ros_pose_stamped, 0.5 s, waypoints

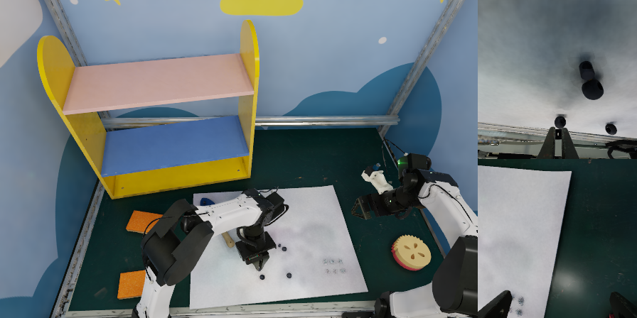R 293 -323 118, 27 25 -93, 26 -95 -18, 92. L 160 17 39, -37 -13 -92, 34 -94 0, 7. Camera -123 97 875, 64 -3 -77, -3 -100 2
right_pose: {position: {x: 0.2934, y: -0.3230, z: 0.1182}, orientation: {x: -0.976, y: -0.114, z: -0.152, w: 0.110}}
right_gripper: {position: 0.0917}
left_pose: {position: {x: 0.1598, y: 0.0173, z: 0.0395}, orientation: {x: 0.966, y: 0.167, z: -0.196, w: 0.034}}
left_gripper: {position: 0.0069}

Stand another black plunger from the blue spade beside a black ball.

right_pose: {position: {x: 0.2930, y: -0.3225, z: 0.1181}, orientation: {x: -0.976, y: -0.110, z: -0.152, w: 0.109}}
right_gripper: {position: 0.0922}
left_pose: {position: {x: 0.1578, y: 0.0174, z: 0.0295}, orientation: {x: 0.965, y: 0.168, z: -0.198, w: 0.031}}
left_gripper: {position: 0.0037}
